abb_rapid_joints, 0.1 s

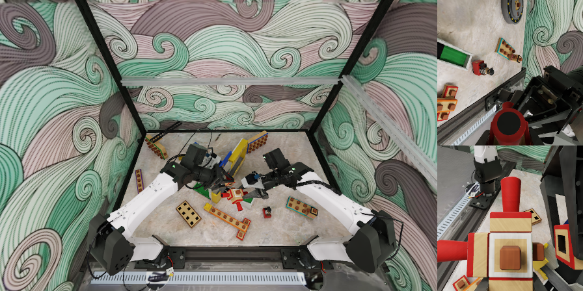R joints 30 79 64 -46 -58 -63, 187 -30 228, -21 86 -46, 95 28 10, 30. L joints -33 76 67 -37 44 -55, 225 19 250, 4 -85 -52, 6 -52 85, 31. Camera -116 52 876, 65 1 -76, 0 -100 -1
T_ROB_R: MoveAbsJ [29.8,78.6,64.1,-46.5,-58.3,-63.4], vmax, fine, tool0;
T_ROB_R: g_MoveTo 30.3;
T_ROB_L: MoveAbsJ [-33.3,76.2,66.6,-36.8,43.8,-55.5], vmax, fine, tool0;
T_ROB_L: g_MoveTo 31.0;

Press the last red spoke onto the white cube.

T_ROB_R: MoveAbsJ [29.8,78.6,64.1,-46.5,-58.4,-63.4], vmax, fine, tool0;
T_ROB_R: g_MoveTo 0.0;
T_ROB_L: MoveAbsJ [-33.9,77.0,65.7,-35.7,45.0,-55.6], vmax, fine, tool0;
T_ROB_L: g_MoveTo 0.0;
